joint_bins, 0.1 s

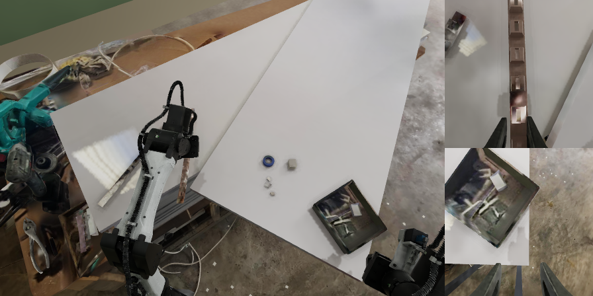R joints -6 79 99 -78 -2 -2, 307 -258 325, 53 -2 -85, -5 -100 -1, 42. L joints 12 104 111 -69 -3 -10, 421 333 263, 44 15 -88, 39 -92 4, 21. Camera 97 52 970, 46 21 -86, 42 -91 0

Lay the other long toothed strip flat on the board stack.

128 128 128 128 128 128 115 135 131 133 126 133 140 0
